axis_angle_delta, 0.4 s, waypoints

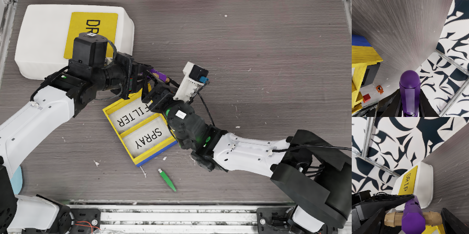R 332 47 164, 89 42 -16, 14 -61 -78, 78. L 356 76 155, 40 -68 -61, 72 -18 67, 23. Camera -8 -7 851, 33 1 -94, 0 -100 -2

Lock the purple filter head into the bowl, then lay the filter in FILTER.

right position: 0.0 -0.1 0.2; rotation: 0.34 -0.42 -0.84 1.0; gripper: 7.8
left position: 0.3 0.1 0.0; rotation: 0.26 -0.24 0.93 1.1; gripper: 0.0
